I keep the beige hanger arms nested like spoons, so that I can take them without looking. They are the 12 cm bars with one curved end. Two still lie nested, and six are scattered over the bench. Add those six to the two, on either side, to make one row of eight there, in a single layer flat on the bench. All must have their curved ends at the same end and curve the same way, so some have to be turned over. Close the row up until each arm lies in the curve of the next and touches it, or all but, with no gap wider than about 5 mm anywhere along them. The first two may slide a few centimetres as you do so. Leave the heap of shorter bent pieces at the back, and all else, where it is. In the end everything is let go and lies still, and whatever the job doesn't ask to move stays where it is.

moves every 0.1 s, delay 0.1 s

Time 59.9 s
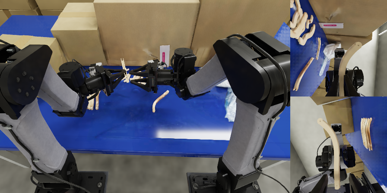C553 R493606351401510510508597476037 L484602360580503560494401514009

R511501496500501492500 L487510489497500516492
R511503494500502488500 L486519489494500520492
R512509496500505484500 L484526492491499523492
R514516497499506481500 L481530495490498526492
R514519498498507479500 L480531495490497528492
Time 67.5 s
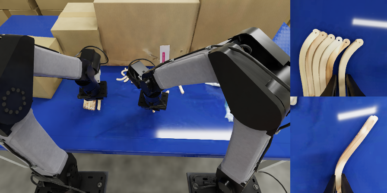C553 R514634340509595531598497480010 L454640352501595532600497508018

R500500500500500500491 L501498503
R500500500500500500491 L501498503
L501498503
L501492503
L501485503
R500493500 L501476503
R500487500 L501469505
R500481500499500502491 L502466508504501499500
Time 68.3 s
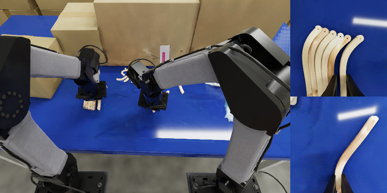C553 R514634340509595531598497480010 L453637350500595531600497508018

R499475501498501504491 L502466509505502497500
R497471501495503509491 L505472507508506493500
R494469503493505515491 L508475506511509490500
R493468502490507520491 L515477504515512487500
R492468499487508523491 L521480503518515485500
